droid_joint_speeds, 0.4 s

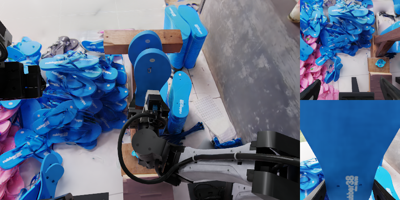R joints 64 92 31 52 67 14, 291 -3 451, 100 -7 -6, -7 -99 -10, 70. L joints 13 77 98 -85 6 11, 271 285 579, 45 0 -89, 1 -100 1, 92. Camera 23 41 951, 46 -9 -88, -10 -99 5

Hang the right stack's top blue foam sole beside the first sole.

[-0.07, 0.06, 0.05, 0.03, -0.05, -0.02, 0.68, 0.00, 0.00, 0.00, 0.00, 0.00, 0.00, 0.00]
